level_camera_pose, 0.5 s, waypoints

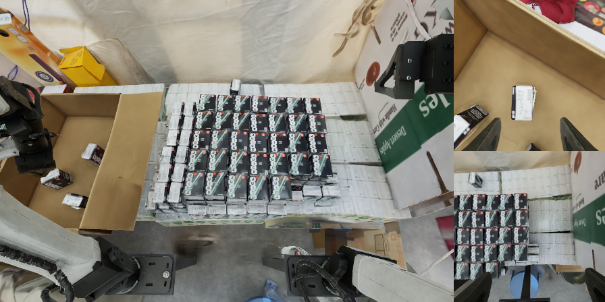R 283 250 230, 1 89 46, 100 0 -3, 94. L -504 521 213, -44 88 -21, -47 -3 88, 61. Camera 642, -1 90 43, 100 1 0
R571563307501589546600500497094 L374630303456588479453497588061

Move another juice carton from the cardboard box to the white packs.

L373647300457587476453501588062
